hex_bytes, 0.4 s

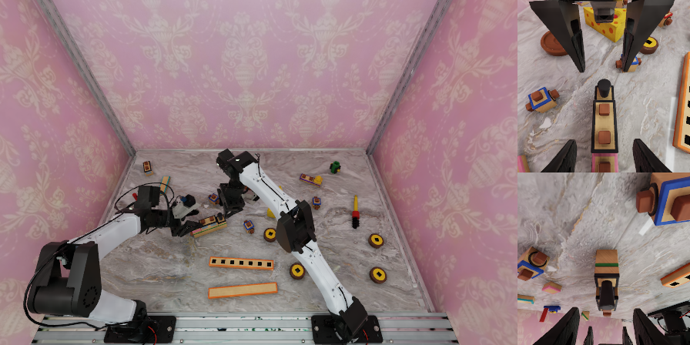R -132 774 472, -39 91 -16, 37 -1 -93, 53. L -226 772 433, 75 59 31, 38 1 -93, 53. Camera 872, -1 77 64, 100 1 0

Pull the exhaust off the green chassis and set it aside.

8397E595C81C7EB8056D07897EC94A7FA8157D96D4
